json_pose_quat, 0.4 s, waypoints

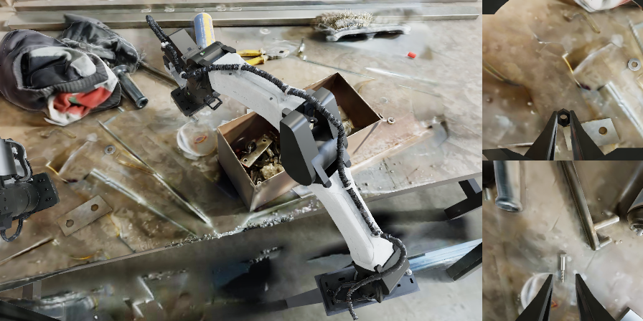R 507 -20 48, 36 17 -92, 45 -89 1, 31. L 331 332 59, 46 11 -88, 20 -98 -2, 19. Camera 3 -6 700, 43 -14 -89, -23 -97 4
{"right": {"position": [0.507, -0.020, 0.048], "rotation": [0.043, -0.952, -0.226, -0.201], "gripper": 0.031}, "left": {"position": [0.331, 0.332, 0.059], "rotation": [0.033, -0.966, -0.094, -0.240], "gripper": 0.019}}

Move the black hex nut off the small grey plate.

{"right": {"rotation": [0.043, -0.952, -0.225, -0.201]}, "left": {"position": [0.352, 0.340, 0.054], "rotation": [0.012, -0.967, -0.050, -0.249], "gripper": 0.014}}
